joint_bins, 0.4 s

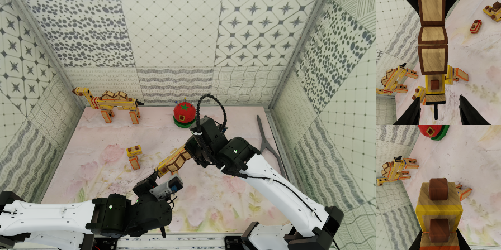R joints 45 73 83 -55 7 83, 266 -78 285, 56 40 -72, -45 -59 -67, 31. L joints -87 74 64 -44 -60 -2, 164 23 254, 87 -26 -42, -49 -58 -65, 49. Camera -107 -68 869, 63 0 -77, -1 -100 0

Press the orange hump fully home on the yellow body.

128 128 128 128 128 128 0 130 128 126 133 127 130 139
